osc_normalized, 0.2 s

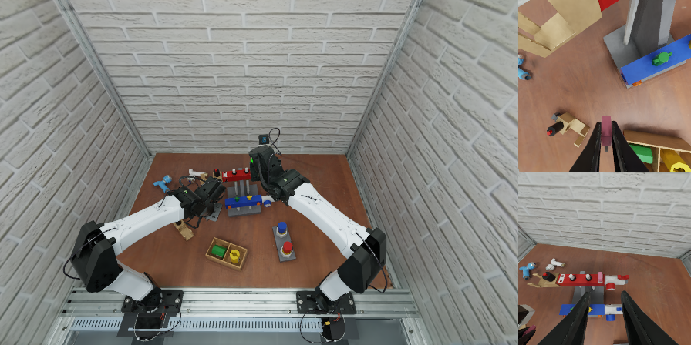R 386 -81 318, 86 12 -50, 14 -99 0, 40. L 296 123 137, 46 2 -89, -27 -95 -17, 11. Camera -140 -73 889, 64 1 -77, 1 -100 0

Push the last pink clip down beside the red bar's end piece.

[0.001, 0.002, -0.002, 0.000, 0.000, 0.000, 0.10, 0.195, -0.114, 0.246, -0.089, -0.348, 0.101, 1.00]
